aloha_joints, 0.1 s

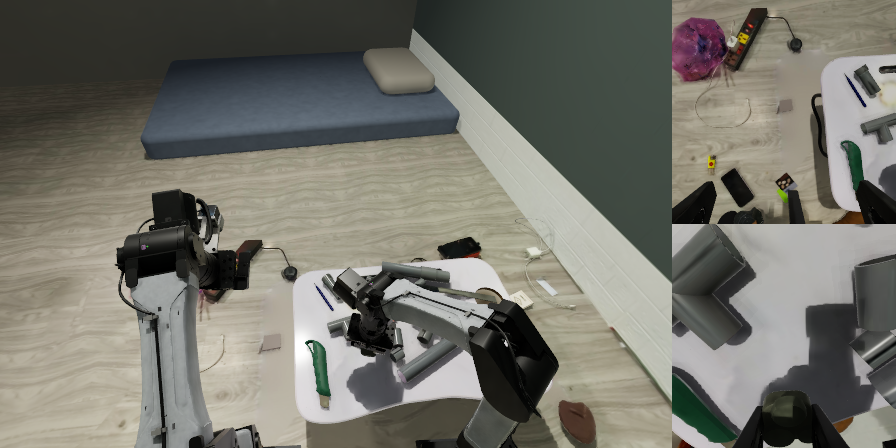R joints 41 98 68 -59 0 58, 225 -33 71, 0 0 -100, -30 -95 0, 32. L joints 13 76 98 -84 7 12, 274 272 313, 48 -1 -88, -1 -100 1, 95. Camera -103 72 847, 69 -4 -72, -4 -100 2
[0.225, 1.326, 1.706, -1.461, 0.124, 0.201, 1.00, 0.712, 1.716, 1.180, -1.037, -0.002, 1.018, 0.34]

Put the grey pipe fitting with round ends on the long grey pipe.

[0.225, 1.326, 1.706, -1.461, 0.124, 0.201, 1.00, 0.693, 1.692, 1.181, -1.068, 0.004, 0.991, 0.30]
